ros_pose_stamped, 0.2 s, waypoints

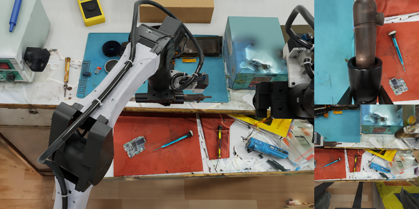R 278 -253 314, 46 0 -89, 1 -100 1, 92. L 384 -35 126, 1 -20 -98, -100 2 -1, 33. Camera 6 -2 837, 45 -1 -89, 0 -100 1
right_pose: {position: {x: 0.2783, y: -0.2525, z: 0.3145}, orientation: {x: 0.972, y: 0.006, z: 0.236, w: 0.003}}
right_gripper: {position: 0.0918}
left_pose: {position: {x: 0.3842, y: -0.0352, z: 0.1263}, orientation: {x: 0.696, y: -0.711, z: 0.075, w: 0.068}}
left_gripper: {position: 0.0329}

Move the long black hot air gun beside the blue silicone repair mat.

right_pose: {position: {x: 0.2783, y: -0.2525, z: 0.3146}, orientation: {x: 0.972, y: 0.006, z: 0.237, w: 0.003}}
left_pose: {position: {x: 0.4370, y: -0.0444, z: 0.1009}, orientation: {x: 0.692, y: -0.715, z: 0.067, w: 0.074}}
left_gripper: {position: 0.0000}
